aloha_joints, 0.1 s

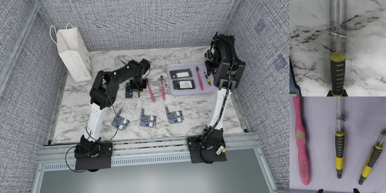R joints -15 139 129 -87 3 -23, 422 -428 73, -15 -2 -99, 13 -99 0, 30. L joints -35 132 103 -61 1 -34, 354 46 20, -1 -1 -100, -3 -100 1, 9. Camera -169 23 902, 48 -1 -88, -6 -100 -2
[-0.618, 2.303, 1.790, -1.062, 0.011, -0.592, 0.09, -0.261, 2.435, 2.248, -1.520, 0.048, -0.396, 0.32]

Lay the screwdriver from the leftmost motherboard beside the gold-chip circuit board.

[-0.619, 2.310, 1.796, -1.058, 0.004, -0.611, 0.00, -0.261, 2.435, 2.248, -1.520, 0.048, -0.396, 0.33]
